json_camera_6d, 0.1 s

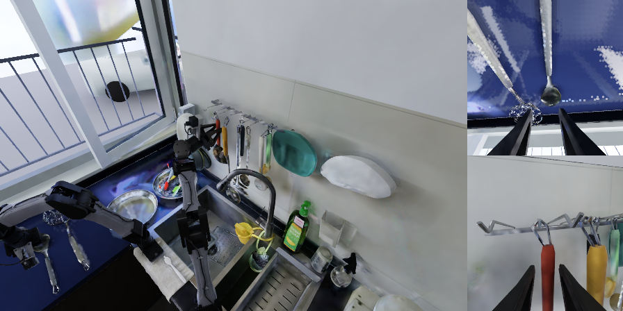R -69 -113 875, 78 -58 23, 58 56 -59, 39. L -835 385 885, -18 62 76, -76 40 -51, 42. Camera 984, -1 -77 -63
{"right": {"position": [-0.069, -0.113, 0.875], "rotation": [-0.214, -0.592, -0.777, 0.583, 0.560, -0.588], "gripper": 0.039}, "left": {"position": [-0.835, 0.385, 0.885], "rotation": [0.622, 0.673, -0.400, -0.762, 0.403, -0.506], "gripper": 0.042}}

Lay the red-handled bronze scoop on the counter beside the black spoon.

{"right": {"position": [-0.067, -0.111, 0.872], "rotation": [-0.208, -0.591, -0.780, 0.582, 0.566, -0.584], "gripper": 0.000}, "left": {"position": [-0.835, 0.385, 0.885], "rotation": [0.622, 0.674, -0.399, -0.762, 0.403, -0.507], "gripper": 0.042}}
